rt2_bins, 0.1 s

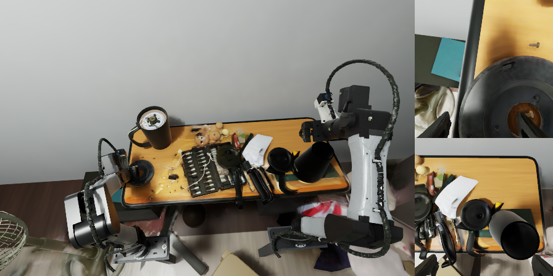R 280 -345 311, 48 1 -88, 1 -100 -1, 93. L 314 382 16, 50 7 -86, 13 -99 0, 69. Camera -103 29 923, 54 -1 -84, -7 -100 -3

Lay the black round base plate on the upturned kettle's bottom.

0 128 128 128 128 128 128 0 128 128 128 128 128 128 69
